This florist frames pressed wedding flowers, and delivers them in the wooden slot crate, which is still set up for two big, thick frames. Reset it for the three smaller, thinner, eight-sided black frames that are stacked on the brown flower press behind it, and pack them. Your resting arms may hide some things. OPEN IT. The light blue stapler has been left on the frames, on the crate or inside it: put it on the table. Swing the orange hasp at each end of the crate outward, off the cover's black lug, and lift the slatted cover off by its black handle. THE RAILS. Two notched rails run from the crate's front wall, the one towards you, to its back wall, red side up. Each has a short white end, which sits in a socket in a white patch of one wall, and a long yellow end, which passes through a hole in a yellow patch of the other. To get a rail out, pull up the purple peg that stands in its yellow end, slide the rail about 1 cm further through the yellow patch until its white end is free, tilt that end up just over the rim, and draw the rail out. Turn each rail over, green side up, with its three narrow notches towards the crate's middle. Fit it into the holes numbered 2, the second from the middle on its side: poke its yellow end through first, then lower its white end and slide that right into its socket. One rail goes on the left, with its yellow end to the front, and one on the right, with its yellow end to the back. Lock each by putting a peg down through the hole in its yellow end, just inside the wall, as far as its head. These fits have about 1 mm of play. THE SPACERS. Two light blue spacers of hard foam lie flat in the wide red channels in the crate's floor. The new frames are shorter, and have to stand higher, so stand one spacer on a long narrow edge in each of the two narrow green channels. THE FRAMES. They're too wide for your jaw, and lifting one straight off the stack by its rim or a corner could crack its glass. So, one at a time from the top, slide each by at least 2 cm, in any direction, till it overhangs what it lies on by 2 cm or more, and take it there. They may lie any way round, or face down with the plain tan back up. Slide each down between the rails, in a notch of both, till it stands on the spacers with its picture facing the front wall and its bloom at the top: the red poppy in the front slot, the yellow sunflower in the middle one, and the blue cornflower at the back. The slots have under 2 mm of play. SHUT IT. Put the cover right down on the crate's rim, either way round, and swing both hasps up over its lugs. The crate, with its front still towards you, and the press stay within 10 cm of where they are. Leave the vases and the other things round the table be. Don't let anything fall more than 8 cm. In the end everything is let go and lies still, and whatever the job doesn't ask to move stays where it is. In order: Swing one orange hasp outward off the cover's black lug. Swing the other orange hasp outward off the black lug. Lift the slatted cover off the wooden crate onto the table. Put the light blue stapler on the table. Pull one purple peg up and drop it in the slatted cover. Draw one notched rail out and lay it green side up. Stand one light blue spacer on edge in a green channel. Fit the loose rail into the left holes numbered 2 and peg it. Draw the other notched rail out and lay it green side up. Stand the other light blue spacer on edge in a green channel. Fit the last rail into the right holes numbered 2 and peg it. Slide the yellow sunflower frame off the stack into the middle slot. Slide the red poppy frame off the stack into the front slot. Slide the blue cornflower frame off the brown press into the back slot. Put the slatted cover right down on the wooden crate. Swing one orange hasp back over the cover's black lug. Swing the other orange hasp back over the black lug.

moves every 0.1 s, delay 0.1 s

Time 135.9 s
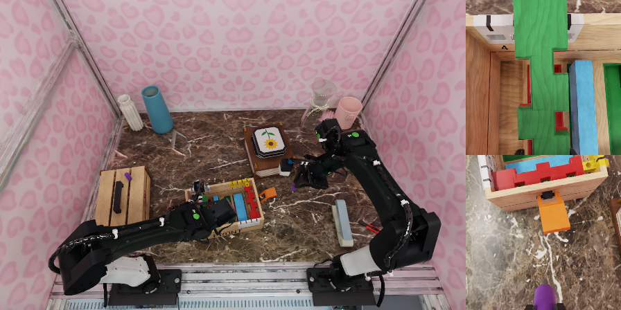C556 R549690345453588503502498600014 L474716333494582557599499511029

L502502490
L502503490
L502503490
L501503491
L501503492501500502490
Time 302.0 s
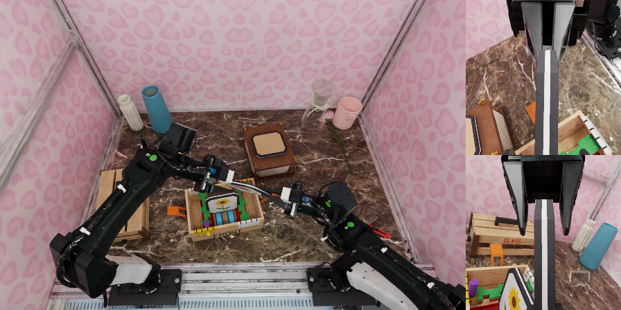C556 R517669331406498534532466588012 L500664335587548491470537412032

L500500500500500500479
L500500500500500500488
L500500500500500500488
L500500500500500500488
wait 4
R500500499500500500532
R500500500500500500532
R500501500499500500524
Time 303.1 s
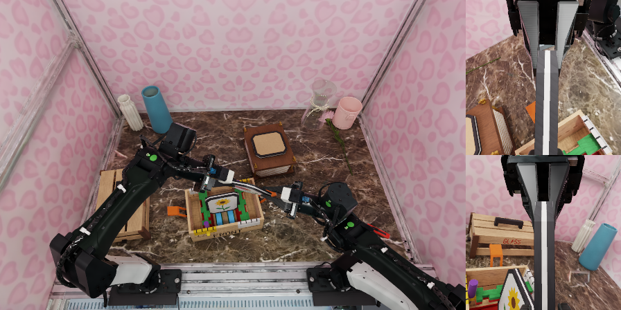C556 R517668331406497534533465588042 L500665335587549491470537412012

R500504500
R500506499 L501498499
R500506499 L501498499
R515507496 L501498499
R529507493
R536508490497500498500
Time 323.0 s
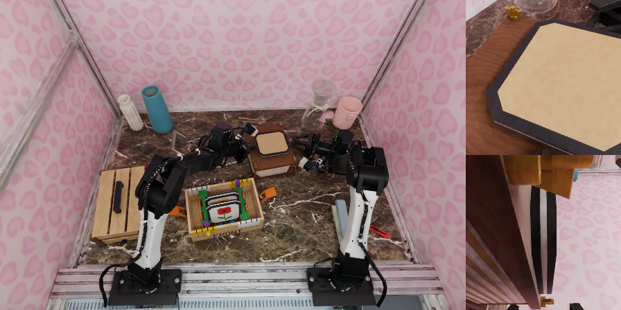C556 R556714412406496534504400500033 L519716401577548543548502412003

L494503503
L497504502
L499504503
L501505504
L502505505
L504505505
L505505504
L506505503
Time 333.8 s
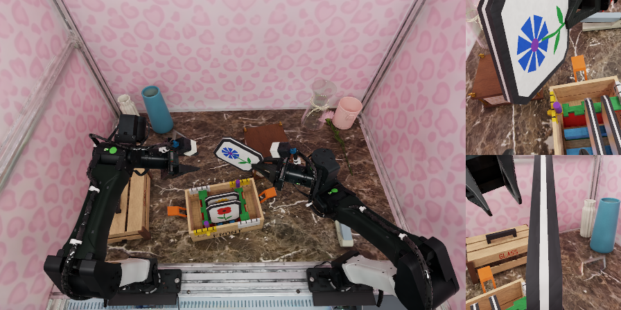C556 R510664348406502534534499594012 L475657347585548520506529405043

R498484470520494505490 L510461453513514492500
R499485469520494505490 L509463451513514492500
R500485470520495505490 L508464450513514492500
R500486470519495505490 L508466449513514492500
R502487469520495506490 L507468449513514492500
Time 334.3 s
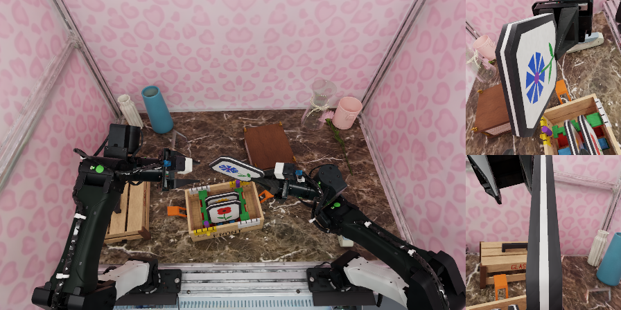C556 R509659335404490525526479594012 L478647332590540514495543410043

R503489471518496506490 L506471451512513493500
R503491474516497505490 L504474456510512493500
R503492481513498505490 L503478465508510494500
R503493485512499504490 L505484473504508497500
R503497488510499504490 L506488479502506499500
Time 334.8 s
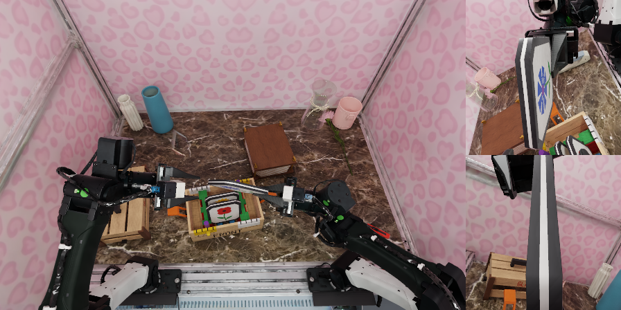C556 R510656324403480515521463591012 L480640319594534508488553416043

R502498488509499503490 L506489482501505500500
R502497490508499503490 L504492488500502501500
R502497492507500502490 L503493490500501502500
R502497493506500502490 L503494492
R502499493505500502490 L502494493501500502500
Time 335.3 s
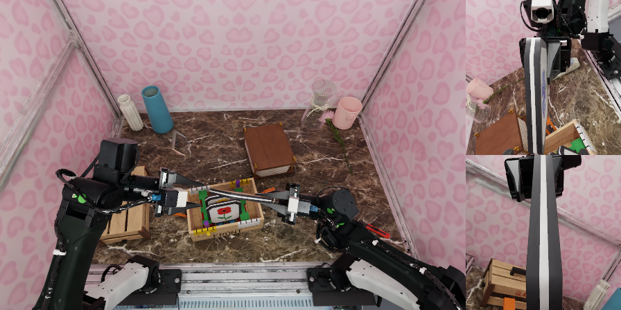C556 R511654320404475510520456588012 L482639315593535503483553417043

R501500494504500501490 L502494493
R501501496503501501490 L501493494502500501500
L501492496
R499502503 L500491497
R499503505 L500492497
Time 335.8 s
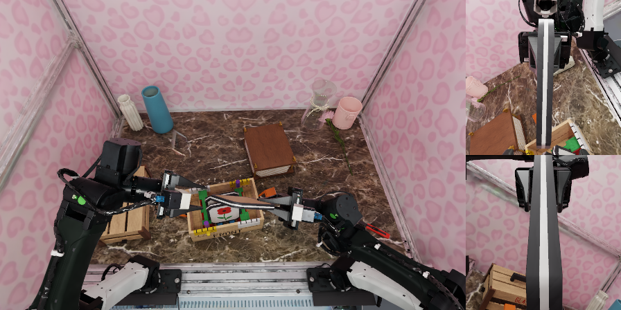C556 R511653316404472507520452585012 L483639313592538502481551416043

R499503505 L500493497
R499503505 L500492497
R499503505 L500493497
R499503505 L499495498
R499502504 L499497499
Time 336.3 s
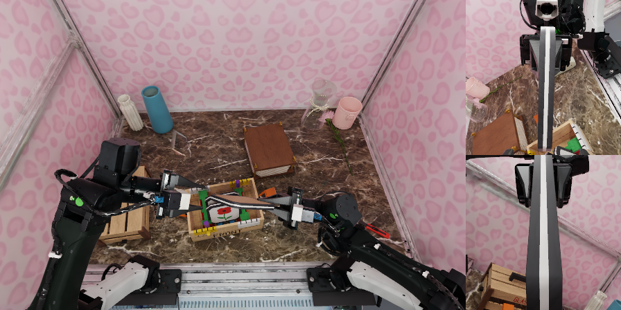C556 R511654317404473507520451585012 L483638313593538503481552417043

R500501503
R500501501
hold
hold
hold
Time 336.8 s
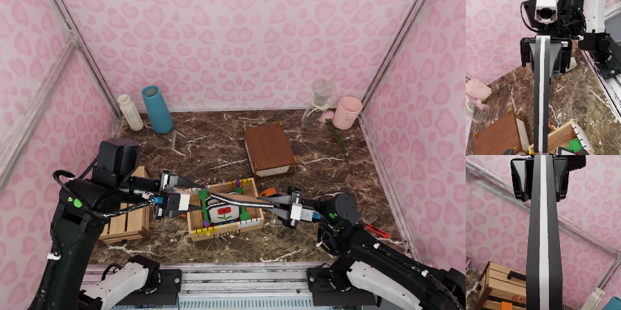C556 R511654317404473509522452585012 L483637313593537503481553417043

hold
L509504499
L516506500
L520510502
L514508508499497501500
L512506511499495500500
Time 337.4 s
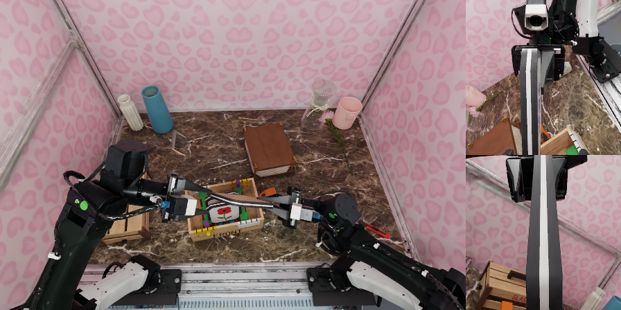C556 R511654317404473509521452585012 L487639310593537499478553418043

L511505510500495500500
L511508509499496500500
L511507508499496500500
L510506508499497500500
L511506507
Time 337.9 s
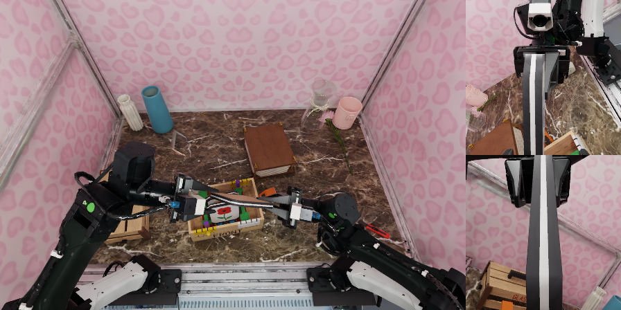C556 R511654317404473509521452585012 L491640311593537501479553418043

L510506508500497501500
L508507507500497501500
L505506508499497501500
L504506508499497501500
L503506506
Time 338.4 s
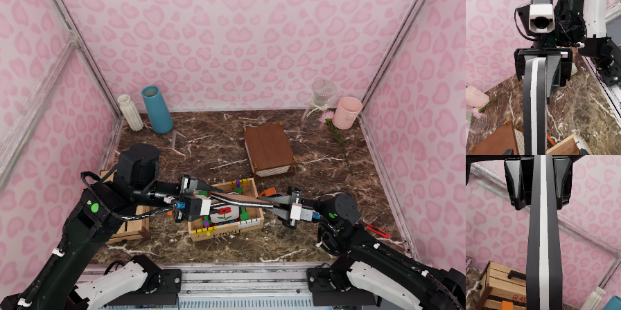C556 R511654317404473509521452585012 L493640312593537501480554419043

L503506506
L503506505
L503505504
L502503503
L501501502
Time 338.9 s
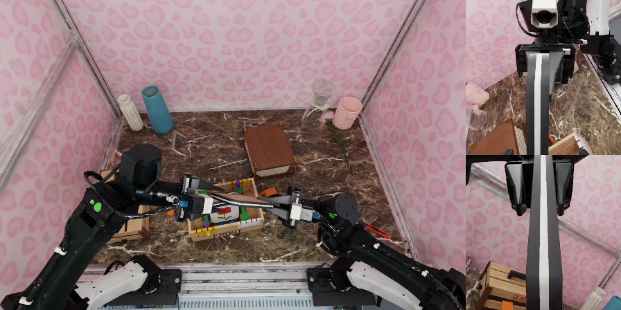C556 R511654317404473509521452585012 L493642313593538503481553418043

hold
hold
hold
L500500500500500500460
L500500500500500500460
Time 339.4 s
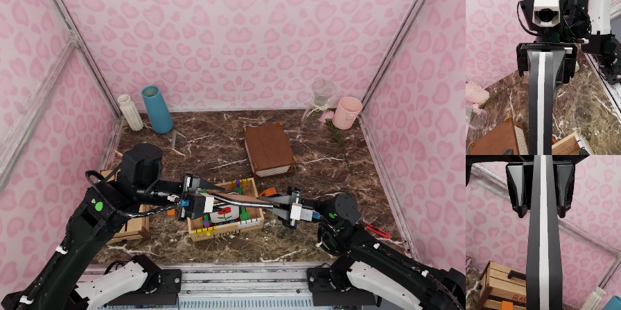C556 R511654317404473509521452585012 L494642313593538503481553418032

L500500500500500500479
L500500499500500500488
L500500499500500500488
L500500499500500500488
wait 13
R500499501500500500532
R500499501500500500532
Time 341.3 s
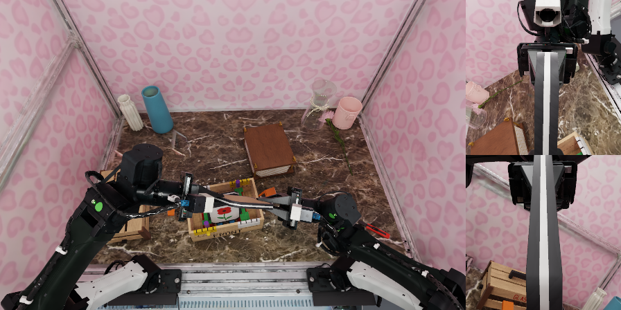C556 R511654317404473508521452585015 L494642313592538503481553417012

R500499501500500500524
L499496500
L499496500
L499496500
R513505499 L499496500
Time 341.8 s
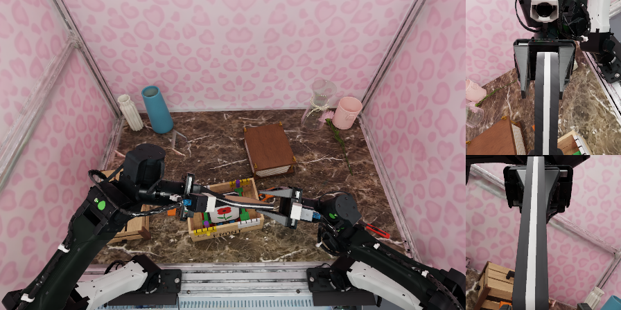C556 R511654318404472510522452585043 L494643314592539503481552417012

R528509499 L499496499
R538513499500499499500 L499496499
R532515507496501496500 L499502513496496503490
R523513518493502494500 L497510526491491507490
R509512529490504492500 L496514533489488509490
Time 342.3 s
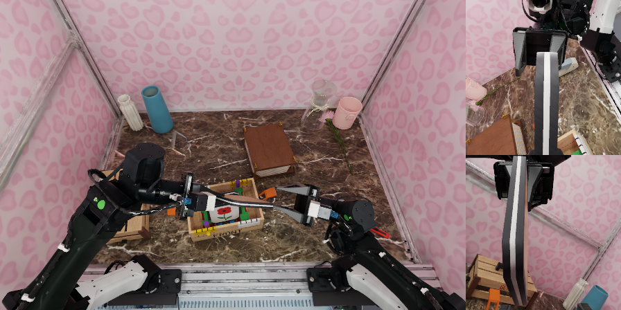C556 R523655322405472516529451583043 L494643315592540504482551416012

R500511536488506491500 L496520534487488510490
R495508535489506491500 L494519527488489510490
R496514539489509489500 L490517526488488510490
R498520544488512487500 L488516527488487510490
R500521540489512488500 L489515524489488509490
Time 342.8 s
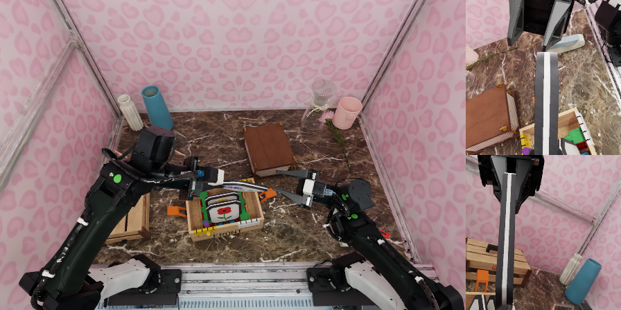C556 R523656335405483526531459586043 L492649328585552509489536407012

R502526540488513485500 L488521526486487510490
R504531540487513482500 L485523528485486511490
R504525530491510485500 L487518521488489509490
R507530527490509483500 L485520522487488510490
R508536525488509481500 L482522522485487510490
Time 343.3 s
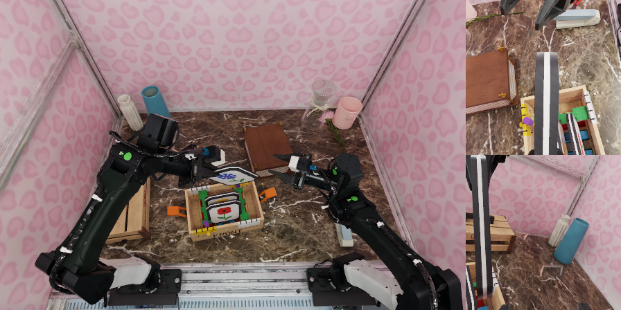C556 R524663351409504541538465586043 L488657339576563512500519402012

R511538526487508477500 L480527525484486513490
R513541523486507475500 L480534524483486515490
R516542515485505474500 L487540514486490519490
R517542507484503474500 L492543507488492522490
R519538499484500474500 L496546502491495524490
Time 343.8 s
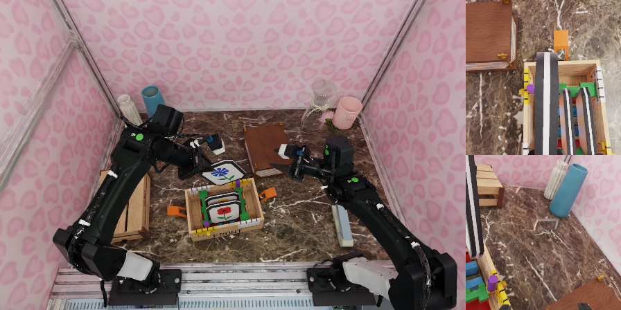C556 R528672360418530548538467586043 L483667347564576511512505401012

R520535494484498474500 L500548500493496526490
R516529491487497480500 L498537500495496520490
R517528485486496481500 L496540500495496522490
R519529482484494480500 L496545500495496524490
R515522485487495484500 L496539499495497520490
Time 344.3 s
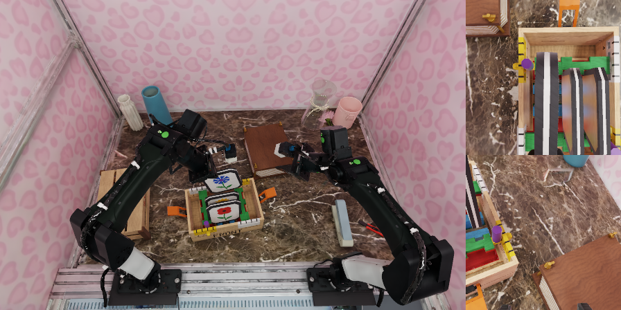C556 R535680361430559541530471591043 L485681348542591507513502401012

R517522481486493484500 L494529498495497514490
R519524474484491482500 L490515498498497508490
R521523472482490482500 L491509497498497506490
R520522470483489483500 L492509497498498505490
R519521469483490485500 L493508496498498504490
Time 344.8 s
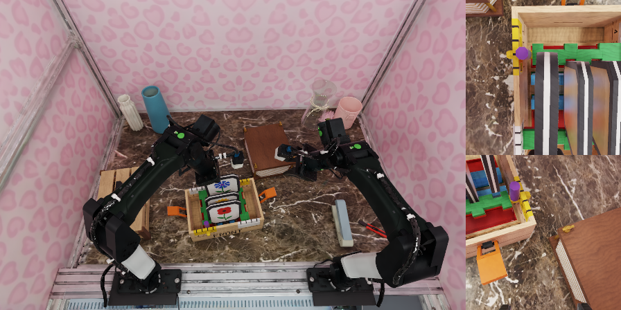C556 R541685357441575529520478596043 L485686348533594506513501401012

R516517470485490488500 L494507496498499504490
R513513474487491491500 L496504496498499503490
R511511477488492494500 L498501498
R509509479489493495500 L498501498
R508508480490493496500
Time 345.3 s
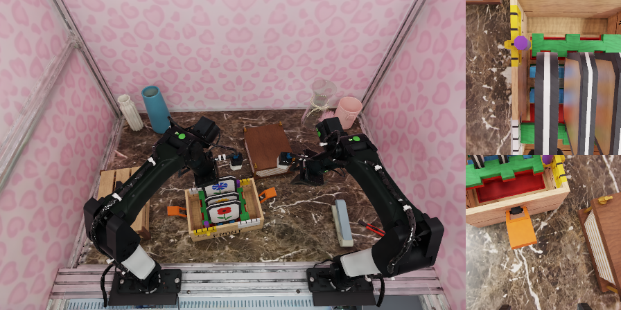C556 R546689351450585515509488599043 L483688348530595505515500401012

R507507480490494496500
R507507481490494496500
R505506484492495497500
R504504486493496499500
R502503488494497500500
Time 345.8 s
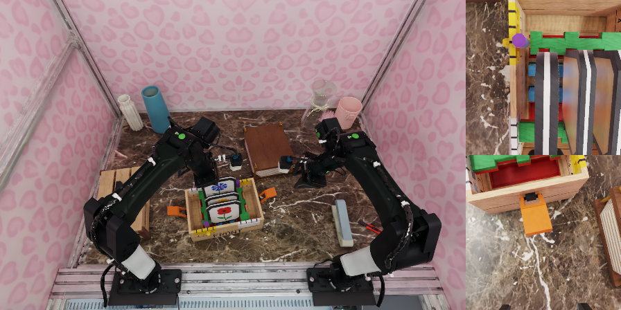C556 R548690349454588509504492600043 L483688347529595504515500401012

R502503489494497500500
R501502490494498500500
R501502490495498501500
R501502491495498501500
R500501493497498501500
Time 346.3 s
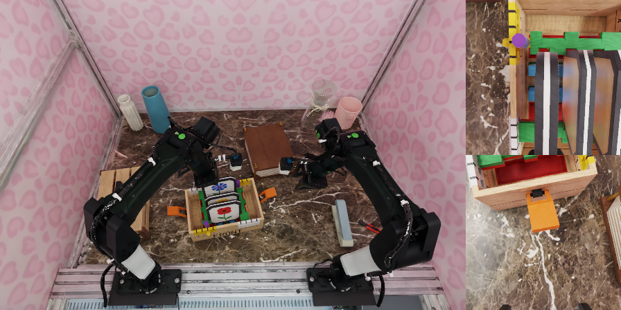C556 R549691347454589506503494600043 L483688347529595504515500401012

R498500495498499501500
R497500497
R497500499
R497500499
R498500499
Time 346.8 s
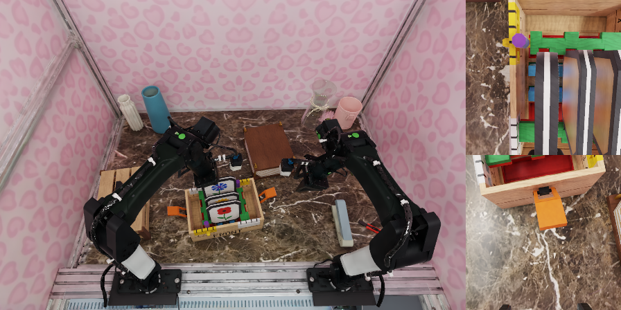C556 R549691346454589504502496600043 L483688347529595504515500401012

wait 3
L500500502
L499500503
L499500503
L500499502
L499499502
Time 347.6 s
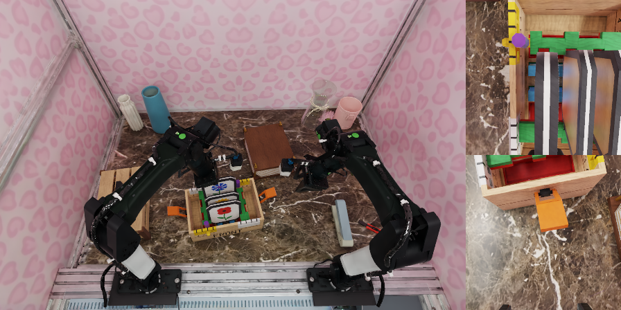C556 R549691346454589504502497600043 L483688347529596504515500401012

L499499502
L499499502
L500499502
L500499502
L500498501
L501498501
L501498500
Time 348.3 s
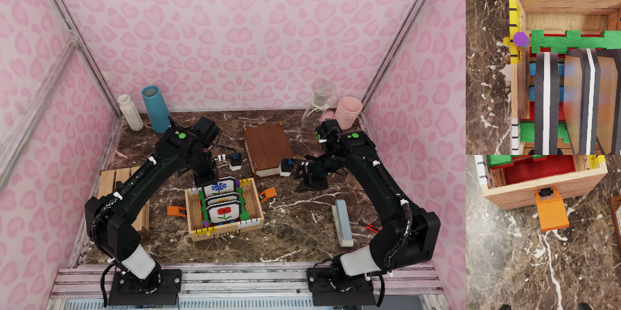C556 R549691345454589504502497600043 L482688348529596504515500401012

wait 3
L501503500
L501506501498500501490
L501509502497500501490
L502512502497500502490
L502512502497500502490
L501511502497500502490
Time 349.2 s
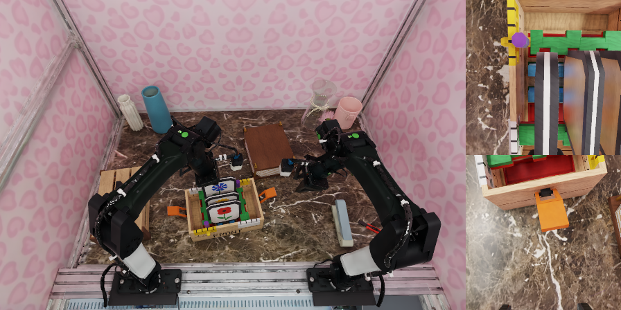C556 R549691345454589504502497600043 L483691348528596501515497401012

L501509501
L501506501
L501508499500500500490
L502512498501500499490
L501512498
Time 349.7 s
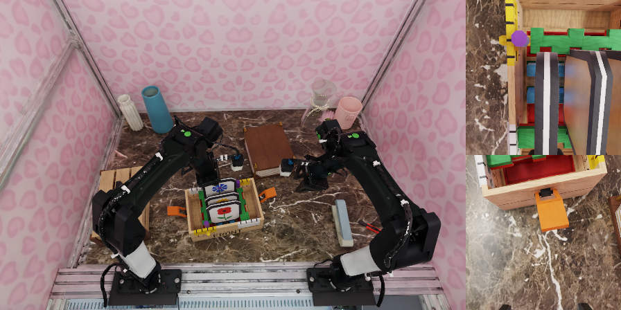C556 R549691345454589504502497600043 L483693349528596500515496401012

L500512497502500499490
L500509497503501499490
L500508497504501499490
L500506497504501498490
L500506497505501498490
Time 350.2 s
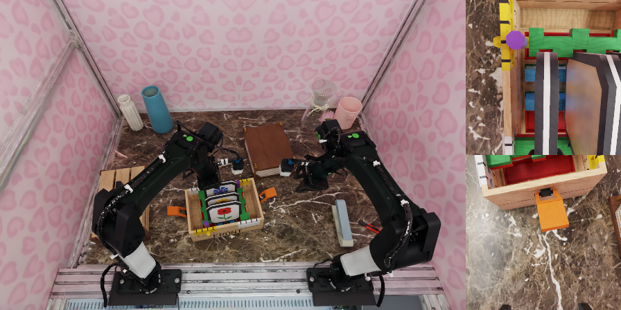C556 R549691345454589504502497600043 L483698349528596500515495401012

L500506497505500498490
L500504498505501498490
L500502499504500499490
L500502500
L501502500
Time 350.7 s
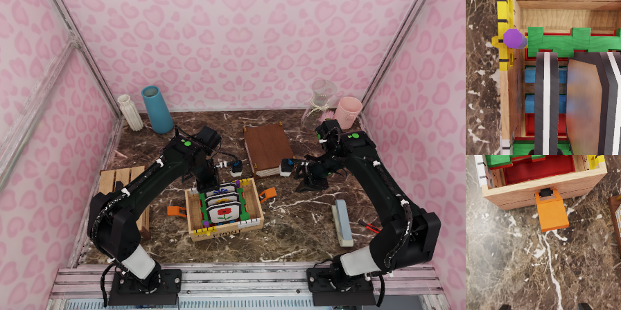C556 R549691345454589504502497600043 L483699348530595502514498401012

L500502500
L500502500
L501502500
L501502501
L501502501
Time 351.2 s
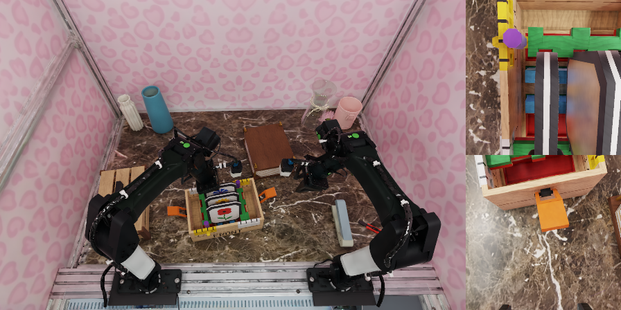C556 R549691345454589504502497600043 L483699348530595504514499401012

L501502501
L501502501
L501502501
L500502502
L500502502
